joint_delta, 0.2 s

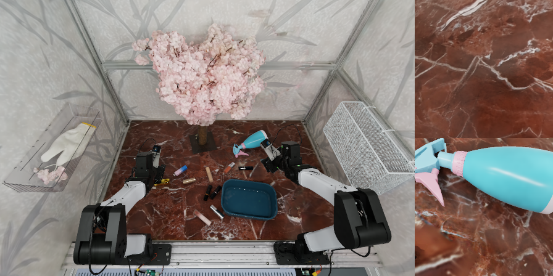R joints 8 85 43 0 -6 -29, 394 -232 118, 72 20 -66, 50 -81 31, 64. L joints 0 78 33 2 -5 16, 359 315 98, 73 8 -67, -13 -96 -26, 66. Camera -117 60 889, 63 0 -77, 0 -100 0

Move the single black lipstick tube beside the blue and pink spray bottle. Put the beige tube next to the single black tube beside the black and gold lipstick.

R517551598342478392491 L486500554377562603492
